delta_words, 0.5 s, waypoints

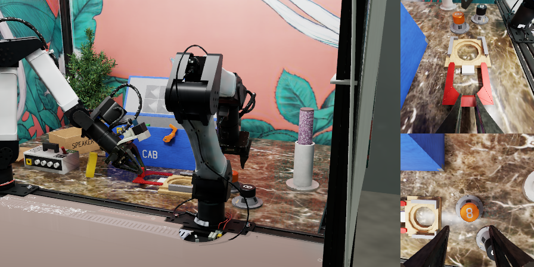R 79 436 1238, 8 92 38, 97 2 -24, 68. L -171 480 1305, 75 62 -23, -30 0 -96, 22. Camera 518, 0 27 96, 100 0 0

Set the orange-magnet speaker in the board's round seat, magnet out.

R right 4 down 4 away 6 tipaway 2 tipright 1 open 1 L right 0 tipaway 0 close 22
